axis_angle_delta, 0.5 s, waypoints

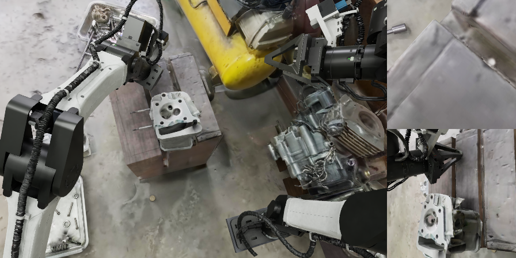R 297 -295 586, 50 59 -64, 3 -74 -67, 93. L 475 -68 332, 32 -36 -88, -74 -68 1, 16. Camera 63 11 1022, 30 -21 -93, -26 -96 13

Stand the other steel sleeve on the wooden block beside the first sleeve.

right position: 0.0 0.0 0.0; rotation: 0.20 0.95 0.24 0.1; gripper: 9.4
left position: 0.2 0.2 3.9; rotation: -0.55 -0.84 0.00 3.9; gripper: 3.3
